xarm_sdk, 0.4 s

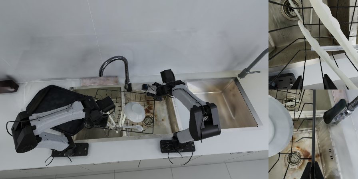R 294 -156 131, 26 58 -77, 97 -15 22, 7. L 110 130 119, 1 -1 -100, -15 -99 1, 36. Camera -187 -38 942, 54 -3 -84, -4 -100 1
right.set_servo_cartesian([293.7, -156.3, 130.6, 164.4, -36.8, 90.8])
right.set_gripper_position(64)
left.set_servo_cartesian([109.8, 129.6, 118.7, 179.6, -0.7, -8.6])
left.set_gripper_position(323)

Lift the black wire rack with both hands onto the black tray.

right.set_servo_cartesian([289.4, -111.7, 127.2, 159.9, -35.9, 87.6])
right.set_gripper_position(0)
left.set_servo_cartesian([117.6, 184.8, 114.0, 179.1, -1.9, -13.5])
left.set_gripper_position(0)
